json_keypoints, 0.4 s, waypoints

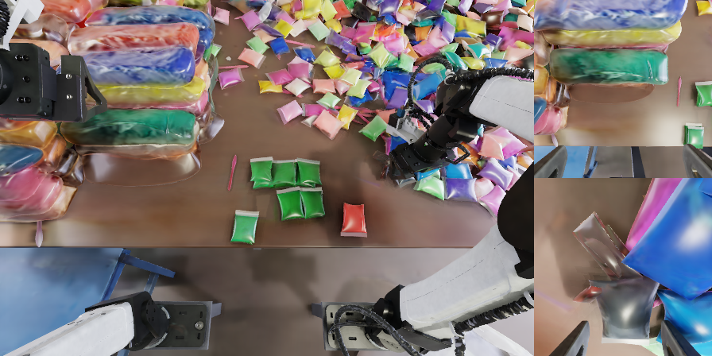R 318 -325 32, -2 1 -100, 32 -95 -1, 59. L 273 264 309, 47 2 -88, 0 -100 -2, 94. Camera 53 -1 552, 43 0 -90, 0 -100 0
{"right": {"points": [319.5, -325.8, 152.1, 304.9, -287.9, 32.6, 330.3, -362.4, 31.8]}, "left": {"points": [216.4, 261.4, 414.7, 273.3, 206.8, 307.8, 272.9, 320.8, 310.2]}}

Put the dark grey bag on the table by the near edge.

{"right": {"points": [317.5, -322.5, 139.7, 303.1, -284.1, 20.1, 328.4, -359.5, 19.3]}, "left": {"points": [216.3, 261.4, 414.8, 273.3, 206.8, 308.0, 272.9, 320.8, 310.3]}}
